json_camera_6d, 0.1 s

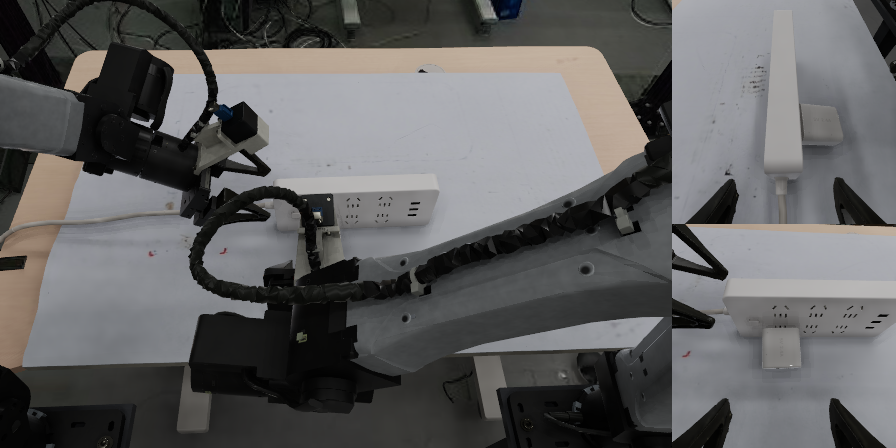R -15 51 538, -3 -37 93, 100 -5 1, 72. L -97 -41 603, 82 27 51, 7 84 -54, 69. Camera 566, 2 -54 -84
{"right": {"position": [-0.015, 0.051, 0.538], "rotation": [-0.040, -0.927, -0.373, 0.999, -0.047, 0.009], "gripper": 0.072}, "left": {"position": [-0.097, -0.041, 0.603], "rotation": [0.572, -0.479, -0.666, 0.067, 0.836, -0.544], "gripper": 0.069}}

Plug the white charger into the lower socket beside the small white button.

{"right": {"position": [-0.017, 0.043, 0.527], "rotation": [-0.017, -0.921, -0.389, 0.999, -0.031, 0.030], "gripper": 0.072}, "left": {"position": [-0.115, -0.049, 0.584], "rotation": [0.563, -0.472, -0.679, 0.046, 0.838, -0.544], "gripper": 0.070}}
